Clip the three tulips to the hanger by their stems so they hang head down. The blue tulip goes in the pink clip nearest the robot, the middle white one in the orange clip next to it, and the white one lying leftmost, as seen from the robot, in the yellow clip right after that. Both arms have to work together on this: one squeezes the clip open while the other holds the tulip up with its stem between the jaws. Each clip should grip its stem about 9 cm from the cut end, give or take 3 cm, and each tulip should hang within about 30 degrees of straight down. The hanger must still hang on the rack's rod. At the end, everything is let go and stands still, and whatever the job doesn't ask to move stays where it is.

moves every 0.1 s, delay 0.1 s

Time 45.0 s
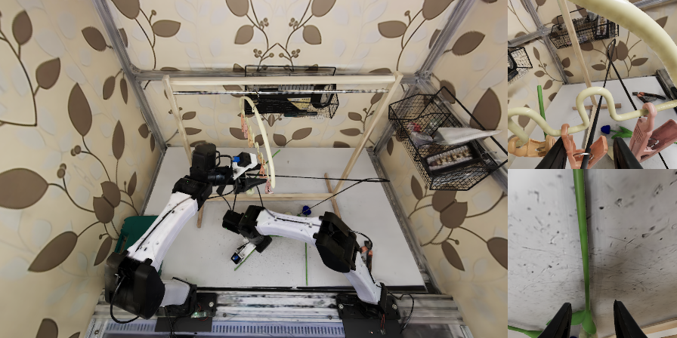C551 R507720340517597520432497573039 L509641364596518520515524404044

R503498498
R503498498
R503498499
R503498499
R502498499
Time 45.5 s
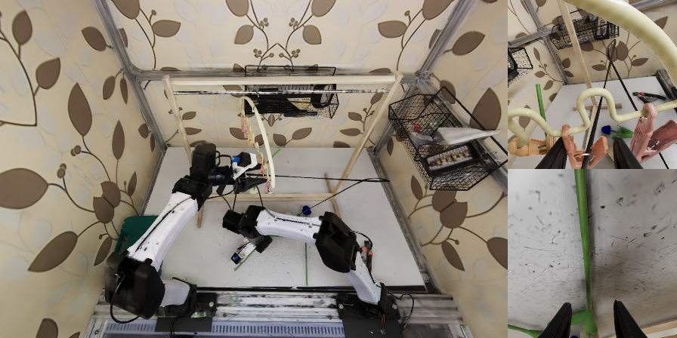C551 R507720340517597520432497573039 L509641364596518520515525404044

R502498500
R502498500
R502498500
R502498500
R502498500
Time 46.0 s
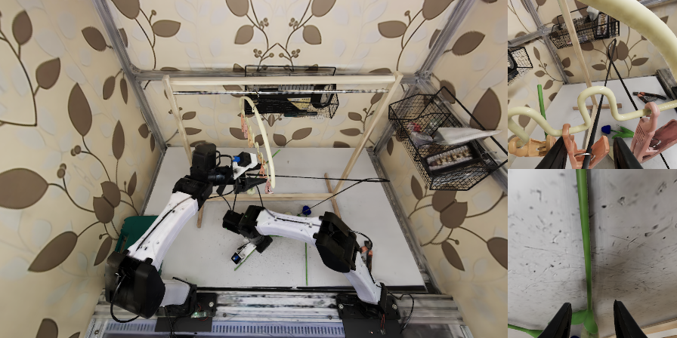C551 R507720340517597520432497574039 L509641364596518520515524404044

R502498500
R502498500
R502499500
hold
hold
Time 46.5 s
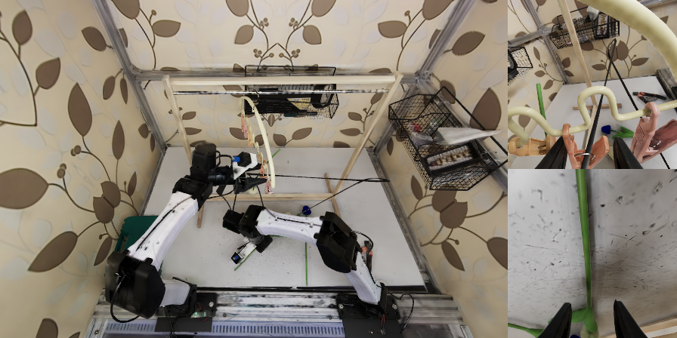C551 R507720340517597520432497573039 L509641364596518520515524404044

R502501500
R502501500
hold
R502501500
R502501500
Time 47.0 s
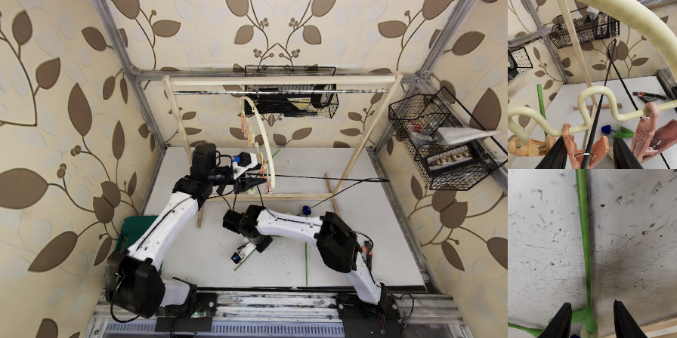C551 R507720340517597520432497573039 L509641364596518520515524404044

R502501500
hold
hold
hold
hold
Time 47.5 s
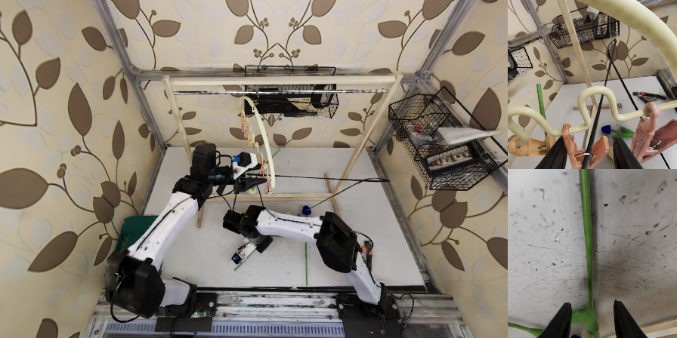C551 R507720339517597520432497574039 L509641364596518520515524404044

hold
hold
hold
hold
hold
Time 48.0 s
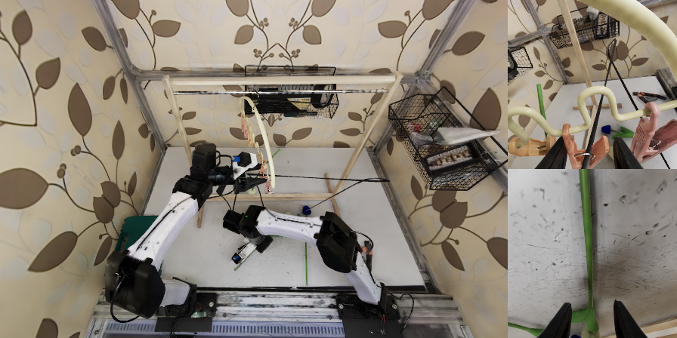C551 R507720339517597520432497574039 L509641364596518520515524404044

hold
hold
hold
hold
hold
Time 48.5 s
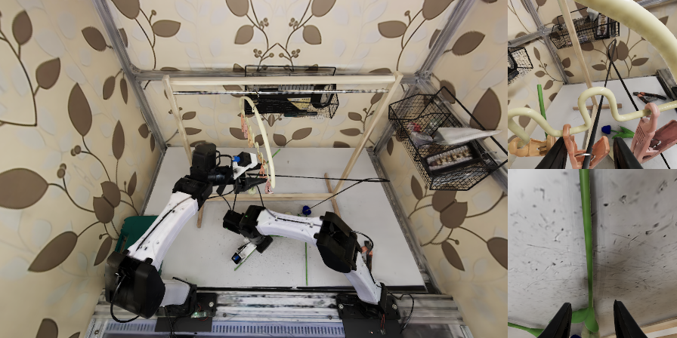C551 R507720339517597520432497574039 L509641364596518520515524404044

hold
hold
hold
hold
hold
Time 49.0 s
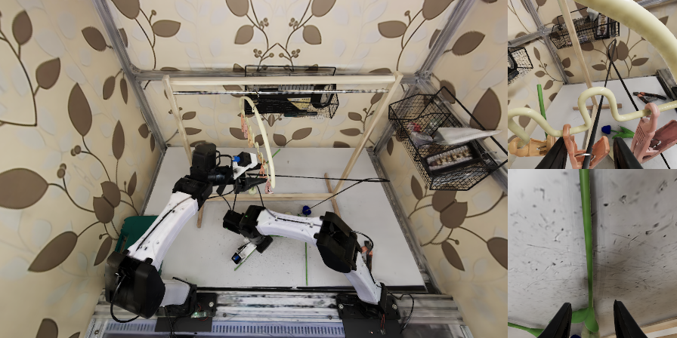C551 R507720339517597520432497574039 L509641364596518520515524404044

hold
hold
hold
hold
hold
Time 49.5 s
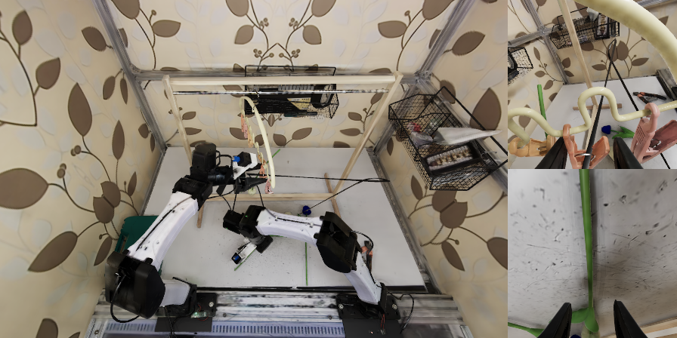C551 R507720339517597520432497574039 L509641364596518520515524404044

hold
hold
hold
hold
hold
hold
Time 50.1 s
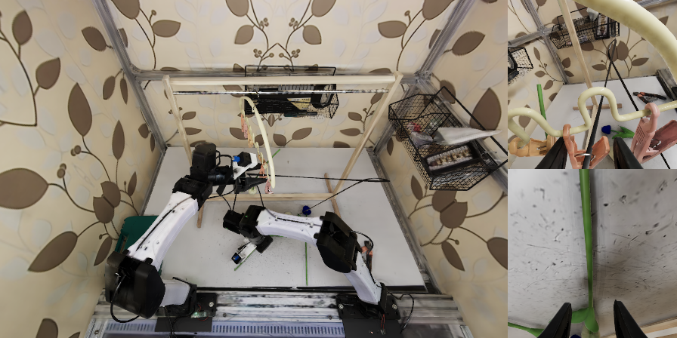C551 R507720339517597520432497574039 L509641364596518520515524404044

hold
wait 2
R500503499 L500500500499500500495
R500506499 L500500500499500500495
R499509500
R497509502 L500501501496499499490
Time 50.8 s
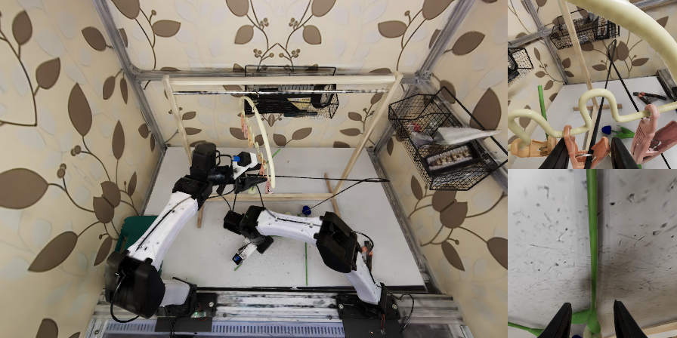C551 R508721339519596519432499574039 L509641364596518520516525404040

R495510502 L500502502493498499495
R495509502 L500501502494498499493
R495510502500500500500 L500502502492498499490
R495511503 L499502503491497498495
R495514502 L499504502490497498490
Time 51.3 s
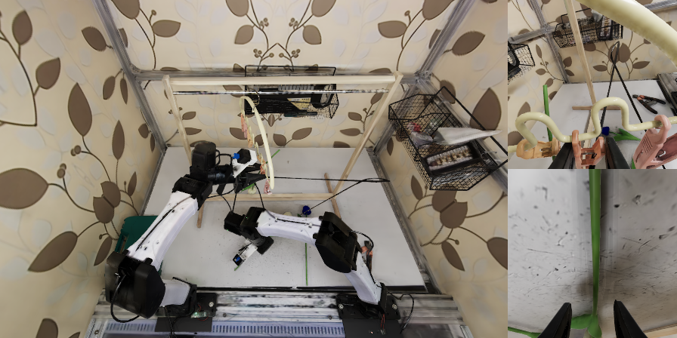C551 R508722339518596519432498574039 L509640365596517522518519404028

R495517502 L499505503489496498490
R495520502 L499506502489497499490
R497522502 L499507502490497499490
R498525501 L500507501492498500491
R499526501 L500508499494499500492
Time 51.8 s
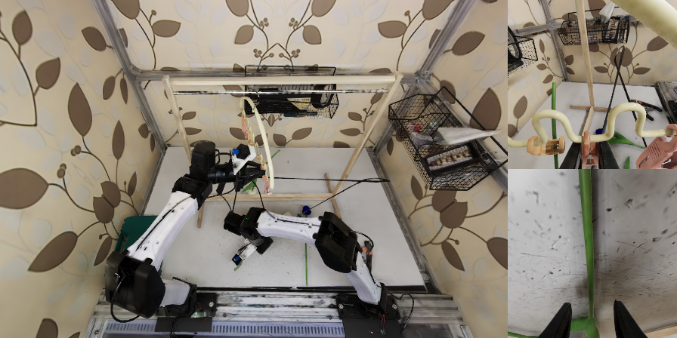C551 R507723339517597520432496574039 L509639366596517524522510403016

R499527500 L500508499495500500493
R499528500 L499508500495499500495
R499528501 L500508499495500501505
R499528501 L500508499495500501500
R499528501 L500508499495500501500
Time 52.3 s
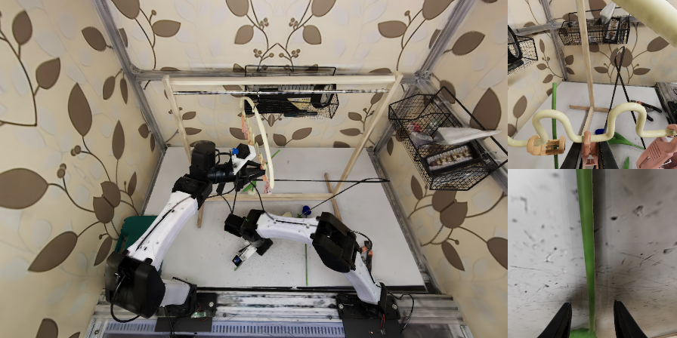C551 R507726339516597520432496574039 L509639366596517524523509403016

R500500500500500500500 L500500500500500500500
hold
hold
hold
hold
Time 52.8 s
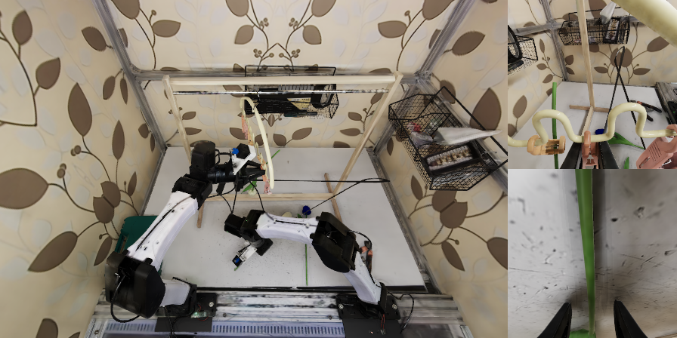C551 R507726339516597520432496574039 L509639366596517524523509403016

hold
R503507498499500498495
R506513497498500496495
R504510498499500497490
R501507499500500499490
R500507500500500499490
R499507501500500500490
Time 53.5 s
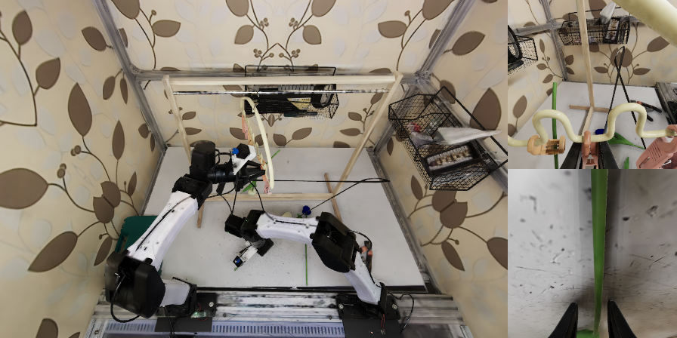C551 R508726339518597519432498574026 L509639366596517524523509403016

R499507502500500500490
R498507502501500500490
R497506502501500500492
R497507502501500501493
R497507502501500501495
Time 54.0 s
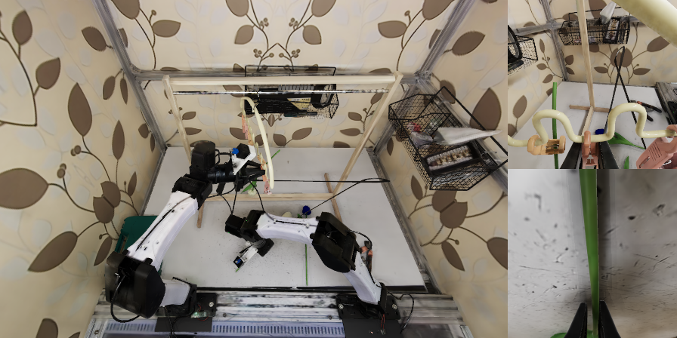C551 R509726338518597518432499574008 L509639366596517524523509403016

R497507502501500500495
R497507502
R497506503
R497506503
R497506503501500500505
R495498503501500501500
R494490504501500502500
R494482503
R494474501502500503500
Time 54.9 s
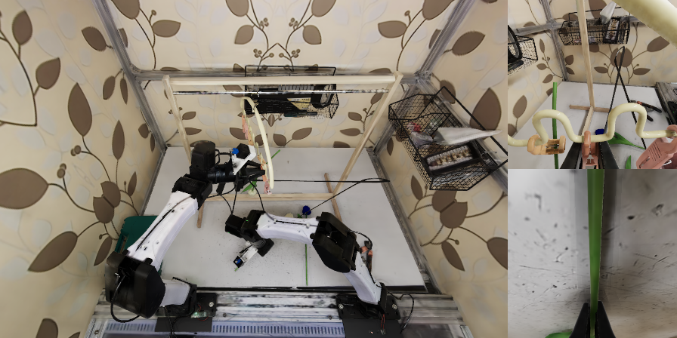C551 R509726338518597519432498574004 L509639366596517524523509403016

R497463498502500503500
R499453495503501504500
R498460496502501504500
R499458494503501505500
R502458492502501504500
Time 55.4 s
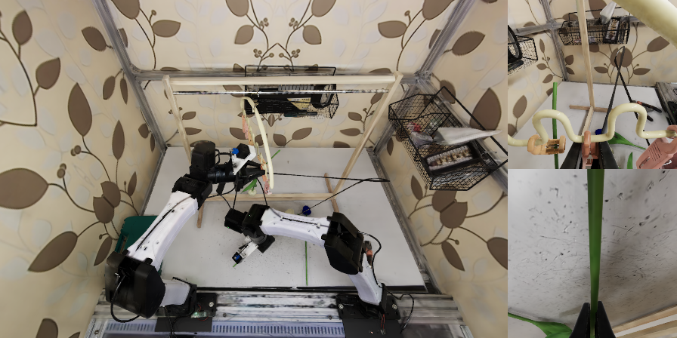C551 R508714338514597521433494574004 L509639366596517524523509403016

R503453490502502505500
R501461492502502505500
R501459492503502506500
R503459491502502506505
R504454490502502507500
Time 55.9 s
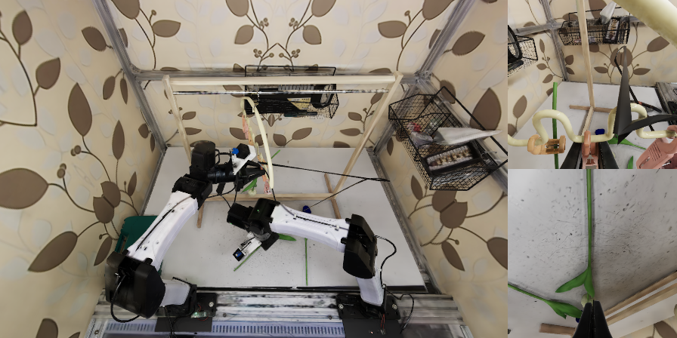C551 R509700336509597523435489575000 L509639366596517524523509403016

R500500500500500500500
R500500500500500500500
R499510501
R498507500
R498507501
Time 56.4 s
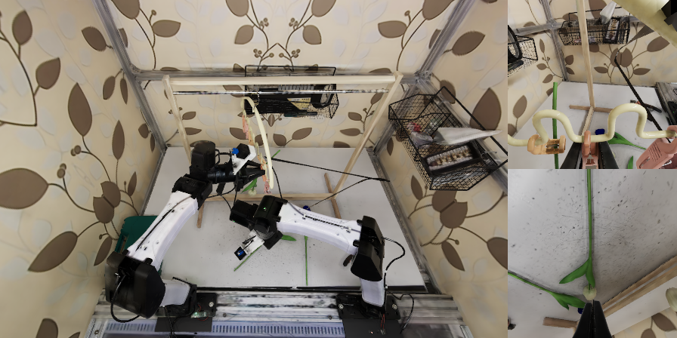C551 R510694335507597524435486575000 L509639366596517524523509403016

R498507501
R496517503498500497540
R494527505496500494540
R492540507495500492523
R490547509494500492500
R491538510496500494500
R491533510497500497500
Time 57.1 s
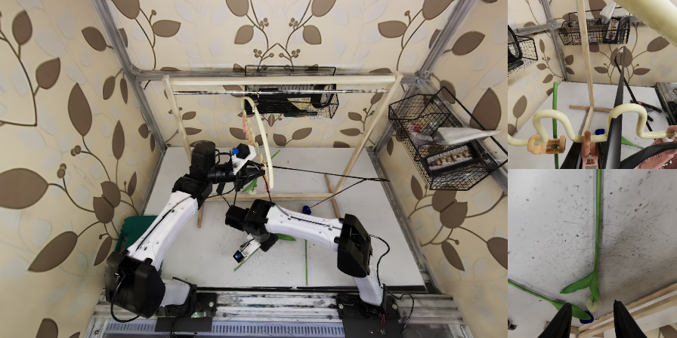C551 R510706336516597519435496576039 L509639366596517524523509403016

R491529508497500498500
R493528507497500498500
R494528506497500498500
R495520505
R495516504
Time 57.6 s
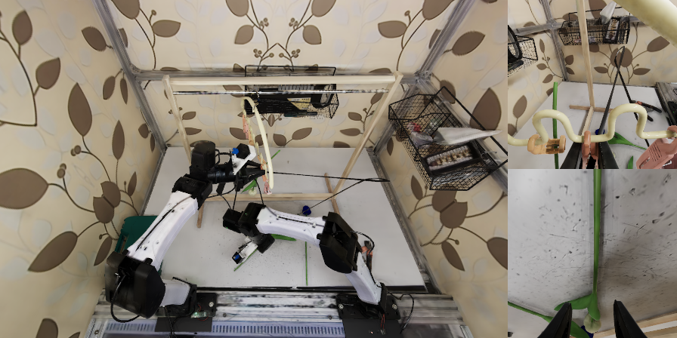C551 R509716337521596516435501576039 L509639366596517524523509403016

R497516503498500500500
R499518502
R501521502497500497500
R502522501497499497500
R502520501498499497500
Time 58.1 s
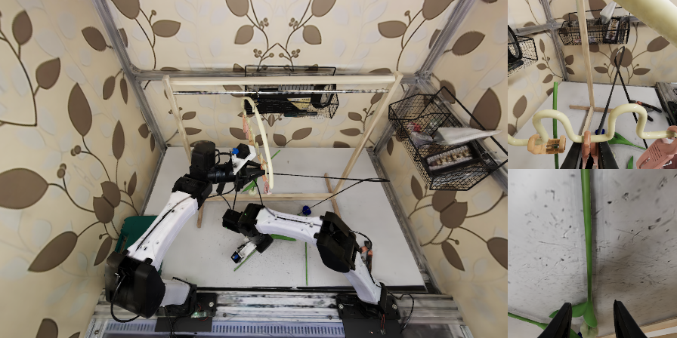C551 R508719338520597516436501576039 L509639366596517524523509403016

R501513501
R501508501
R501508501
R501508501
R501507501
R501507501
R501508501
R501508501
R501508501
R501507501
R501510501499501498500
R501512501
R501513501499502499500
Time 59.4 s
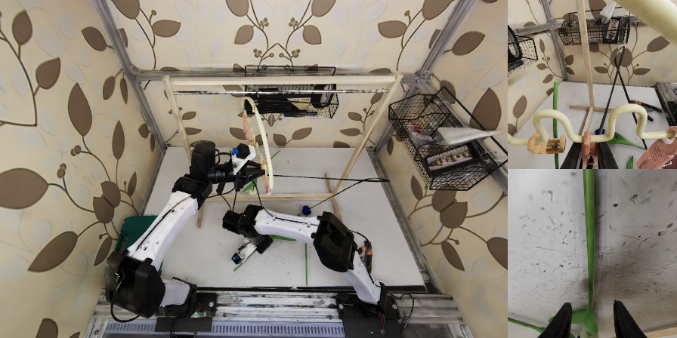C551 R509721338522596516435502576039 L509639366596517524523509403015

R501513502
R502514501499503499500
R503516501498503498500
R503517501498503498500
R503518500498502499500
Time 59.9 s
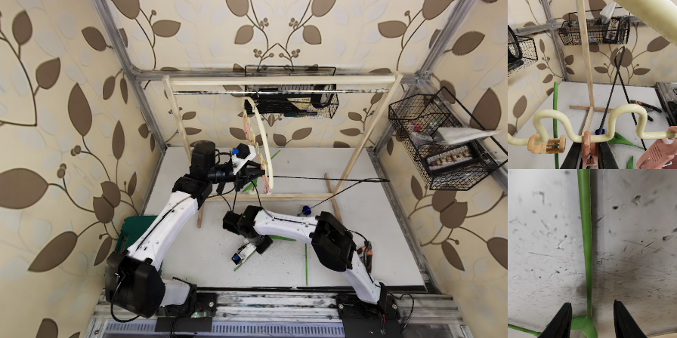C551 R509723339522596515436502577039 L509639366596517524523509403015

R502517500
R501517500
R500516500
R500517500
R501519499
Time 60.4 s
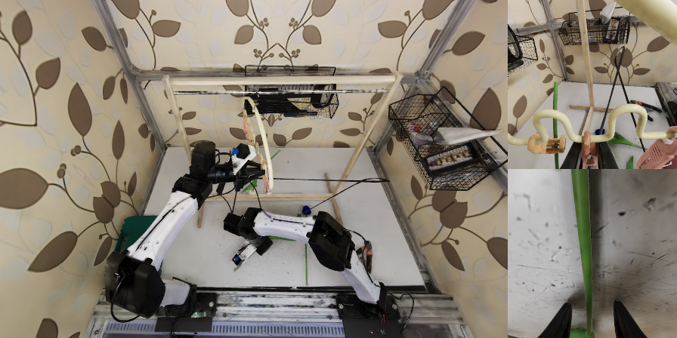C551 R509726339522596515436503577039 L509639366596517524523509403015

R500500500500500500500
hold
R500500500
hold
R503505499499500498495
R505509497499500497495
R506510497498500497490
R506511497498500496490
R507512496498500496490
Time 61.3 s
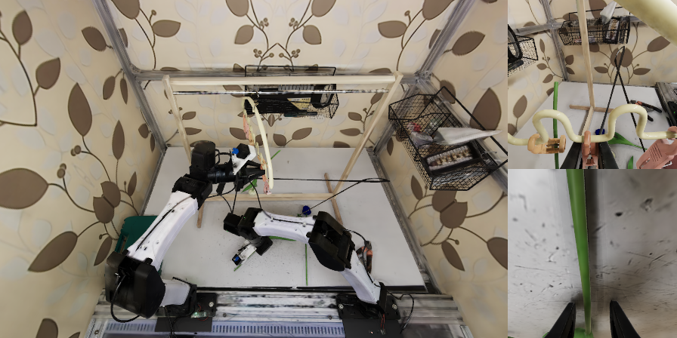C551 R509726339521596516436502577029 L509639366596517524523509403015

R506508496498500497490
R504504497498500498490
R505504496498500497490
R505504496498500497492
R505504496498500497494
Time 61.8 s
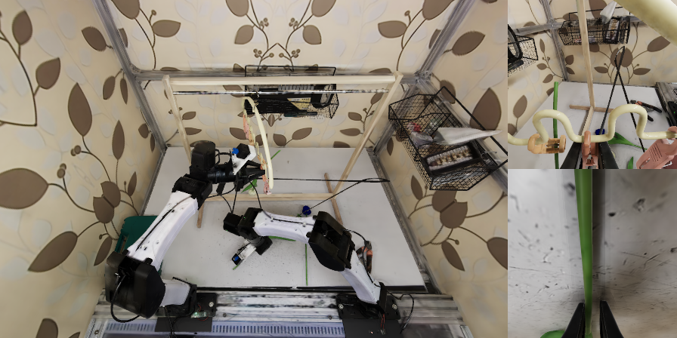C551 R508726339521596516436501577011 L509639366596517524523509403015

R505504496498500498495
R504504496498500498495
R504504497
R504504497
R504504496
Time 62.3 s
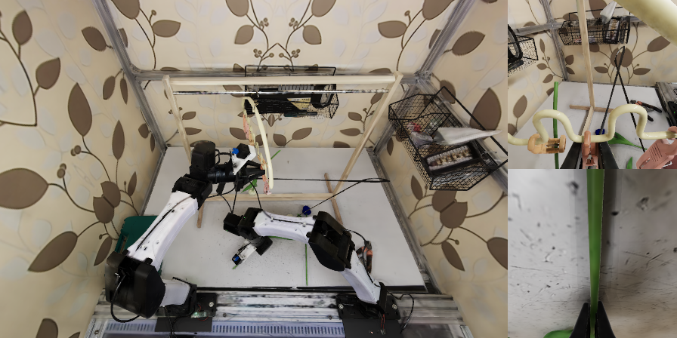C551 R509726339521596516436501577004 L509639366596517524523509403015

R504504496498500498505
R503501497
R502498498499500499500
R502498498
R501498498
R501498498
R500498498
R500498499
hold
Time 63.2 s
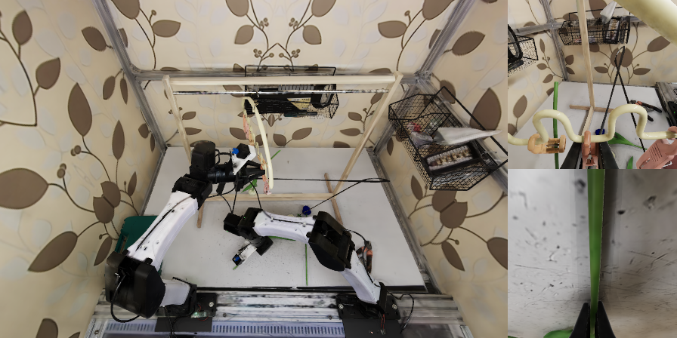C551 R509726339522596515436502577004 L509639366596517524523509403015

hold
hold
hold
hold
R499499501
R498499501
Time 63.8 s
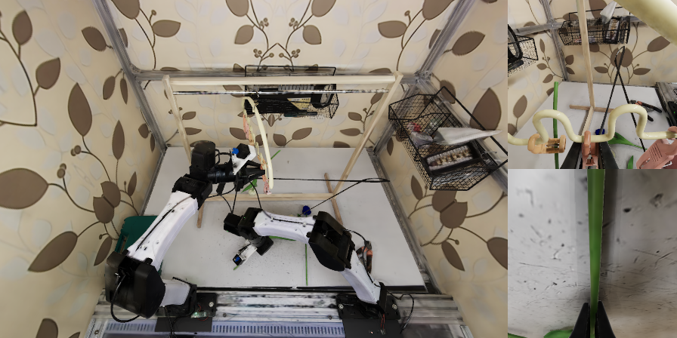C551 R510726339523596515436503577004 L509639366596517524523509403015

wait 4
R499494500
R499489500
R500482499
R500477498500501501500
R502466495501501502500
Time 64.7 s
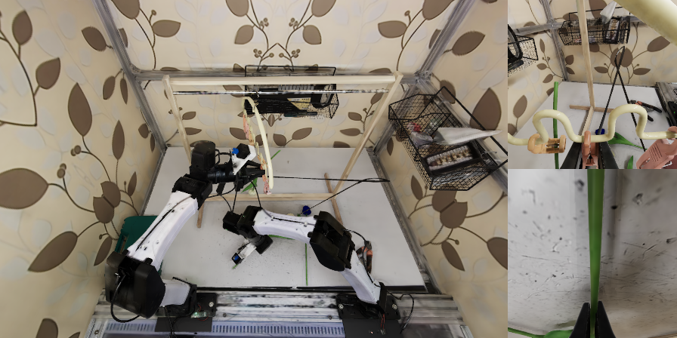C551 R509723339522596515436503577004 L509639366596517524523509403015

R503456492502501504500
R502460493502501504500
R501454491503501506500
R502453490504502507500
R504449487504502507500
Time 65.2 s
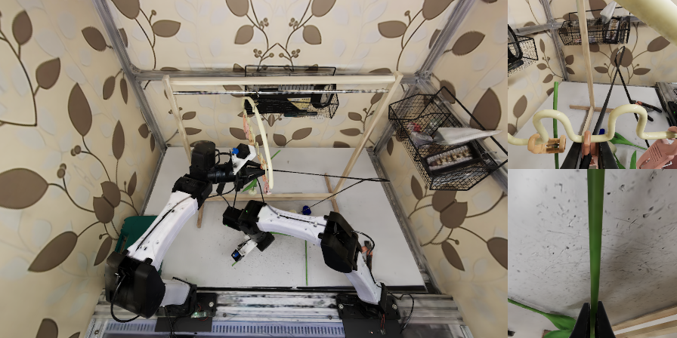C551 R509712338520597516437500578004 L509639366596517524523509403015

R503458490503501506500
R503456490504502507500
R505456490504502507500
R506451488504503508500
R504458490504502508500
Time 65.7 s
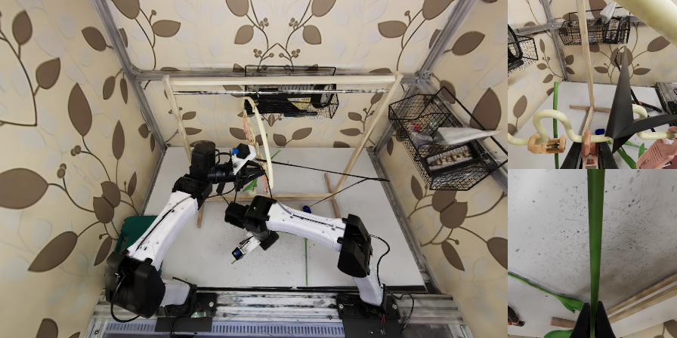C551 R510698334514597519439493579004 L509639366596517524523509403015

R505456490504502510500
R507456490503503510500
R507452489504503511500
R504460491503502510500
R506458490503502511500
